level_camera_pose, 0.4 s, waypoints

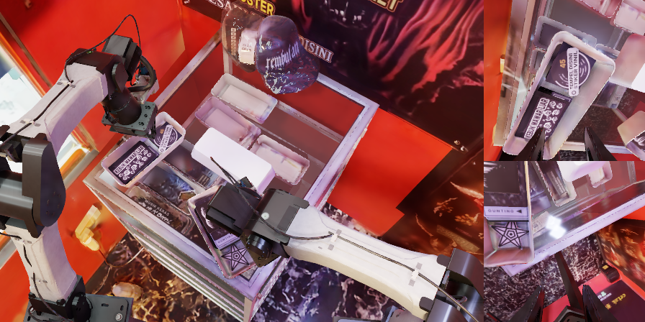R 65 802 201, 13 97 22, 84 -22 50, 39. L -215 842 445, 17 99 0, 95 -16 -27, 40. Camera 938, 0 91 41, 100 0 0
R516700300513597522584478550039 L446710361517599500595484473040

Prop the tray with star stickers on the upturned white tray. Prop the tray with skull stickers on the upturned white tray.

R500699299511596524586479546040 L441703365524597502585480451040
